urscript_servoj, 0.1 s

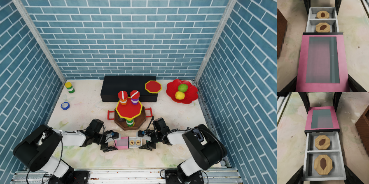R joints 27 88 23 7 -44 -48, 187 -79 31, 1 79 -61, 100 -2 -1, 62. L joints -31 90 24 7 40 46, 186 71 23, 2 -75 -66, -100 -3 1, 70. Camera -120 -52 890, 64 -2 -77, -1 -100 1
servoj([0.4787, 1.5404, 0.4023, 0.1192, -0.7763, -0.8445]) # right
rq_move(84) # right
servoj([-0.5348, 1.5639, 0.4187, 0.1277, 0.6915, 0.8036]) # left
rq_move(61) # left

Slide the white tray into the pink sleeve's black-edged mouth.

servoj([0.4805, 1.5453, 0.3997, 0.1280, -0.7740, -0.8409]) # right
rq_move(118) # right
servoj([-0.5419, 1.5548, 0.4330, 0.0888, 0.6718, 0.8075]) # left
rq_move(96) # left
